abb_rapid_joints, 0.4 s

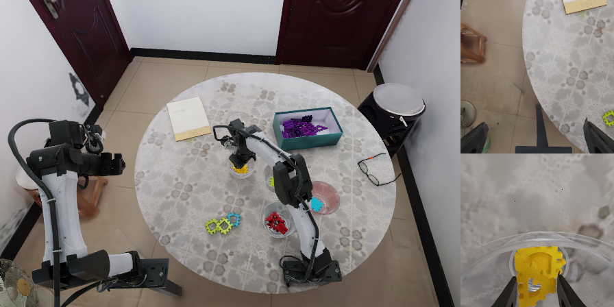R joints 28 134 114 -61 -2 -20, 434 -71 54, 13 12 -98, 74 -67 2, 38. L joints 13 77 99 -85 7 10, 271 356 319, 47 -1 -88, 2 -100 3, 92. Camera -136 -34 980, 56 0 -83, -2 -100 -2
T_ROB_R: MoveAbsJ [28.0,134.0,114.5,-60.9,-2.0,-19.7], vmax, fine, tool0;
T_ROB_R: g_MoveTo 37.5;
T_ROB_L: MoveAbsJ [13.3,77.1,99.4,-85.3,7.4,10.3], vmax, fine, tool0;
T_ROB_L: g_MoveTo 91.8;

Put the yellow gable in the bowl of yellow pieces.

T_ROB_R: MoveAbsJ [27.2,133.9,113.1,-60.6,-2.7,-20.4], vmax, fine, tool0;
T_ROB_R: g_MoveTo 20.6;
